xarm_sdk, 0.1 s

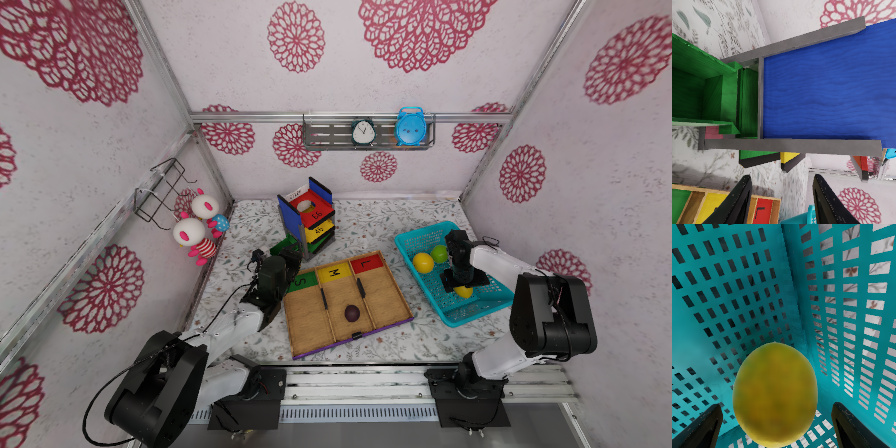R 275 -386 52, 0 -40 -91, 4 -91 40, 83. L 358 194 154, 93 -19 -31, 24 -30 92, 48. Camera -61 61 800, 64 0 -77, -1 -100 0
right.set_servo_cartesian([274.5, -386.1, 52.1, 156.2, 1.0, 2.0])
right.set_gripper_position(762)
left.set_servo_cartesian([358.2, 194.0, 154.1, 108.3, -13.3, 74.2])
left.set_gripper_position(447)

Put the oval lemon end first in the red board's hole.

right.set_servo_cartesian([278.3, -390.5, 40.5, 156.1, 0.2, 1.8])
right.set_gripper_position(761)
left.set_servo_cartesian([358.2, 193.9, 153.9, 108.4, -13.3, 74.3])
left.set_gripper_position(457)
